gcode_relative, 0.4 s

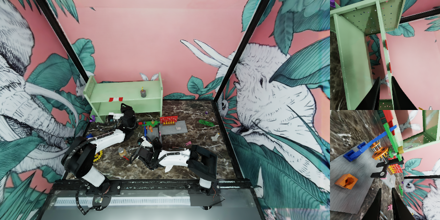R 263 -6 119, 92 -9 -39, 31 -46 83, 19. L 435 218 265, 85 52 -2, 12 -15 98, 21. Camera -106 -46 891, 63 -2 -77, -1 -100 2

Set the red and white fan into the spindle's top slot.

T1 G91 G1 X0.0 Y0.0 Z0.0 A0.0 B0.0 C0.0 S19.0
T2 G91 G1 X2.0 Y1.7 Z-7.0 A-2.9 B-2.2 C2.4 S21.9
